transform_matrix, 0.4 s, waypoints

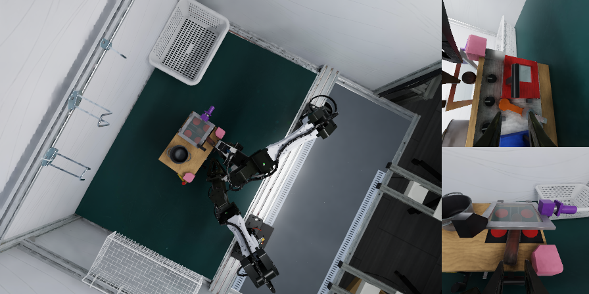R 323 -5 224, 91 -11 -41, -12 -99 0, 25. L 304 62 146, 59 -75 -30, -40 5 -92, 33. Camera 286 43 1378, 2 -4 -100, -89 -46 0
right matrix: 0.405 -0.123 0.906 0.323 -0.054 -0.992 -0.111 -0.005 0.913 -0.004 -0.408 0.224; gripper: 0.025
left matrix: -0.702 -0.395 0.592 0.304 -0.661 0.054 -0.748 0.062 0.264 -0.917 -0.299 0.146; gripper: 0.033

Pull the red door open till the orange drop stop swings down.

right matrix: 0.404 -0.123 0.906 0.323 -0.054 -0.992 -0.111 -0.005 0.913 -0.004 -0.408 0.224; gripper: 0.024
left matrix: -0.708 -0.385 0.593 0.317 -0.656 0.045 -0.754 0.047 0.263 -0.922 -0.284 0.145; gripper: 0.034
